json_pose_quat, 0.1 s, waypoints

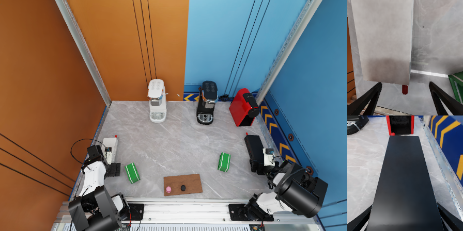R 255 -436 13, 79 -1 -62, -2 -100 -1, 94. L 183 416 35, 24 15 -96, 8 -99 -14, 94. Camera -123 59 877, 64 1 -76, 1 -100 0
{"right": {"position": [0.255, -0.436, 0.013], "rotation": [0.001, 0.899, -0.011, 0.438], "gripper": 0.094}, "left": {"position": [0.183, 0.416, 0.035], "rotation": [0.074, -0.989, -0.033, -0.122], "gripper": 0.094}}

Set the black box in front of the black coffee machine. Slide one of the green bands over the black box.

{"right": {"position": [0.256, -0.436, 0.013], "rotation": [0.003, 0.900, -0.011, 0.435]}, "left": {"position": [0.174, 0.411, 0.061], "rotation": [0.069, -0.989, -0.035, -0.126], "gripper": 0.095}}
